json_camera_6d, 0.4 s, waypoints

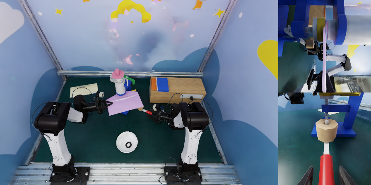R 76 147 963, -90 -15 40, 38 -71 59, 45. L -182 72 881, 97 -15 17, 3 -65 -76, 1. Camera 880, 2 -63 -77
{"right": {"position": [0.076, 0.147, 0.963], "rotation": [-0.196, -0.687, -0.699, 0.378, -0.711, 0.593], "gripper": 0.045}, "left": {"position": [-0.182, 0.072, 0.881], "rotation": [-0.229, -0.746, 0.626, 0.033, -0.648, -0.761], "gripper": 0.001}}

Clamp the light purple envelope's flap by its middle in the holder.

{"right": {"position": [0.076, 0.149, 0.963], "rotation": [-0.196, -0.693, -0.694, 0.378, -0.706, 0.599], "gripper": 0.046}, "left": {"position": [-0.183, 0.069, 0.878], "rotation": [-0.232, -0.763, 0.603, 0.033, -0.626, -0.779], "gripper": 0.040}}
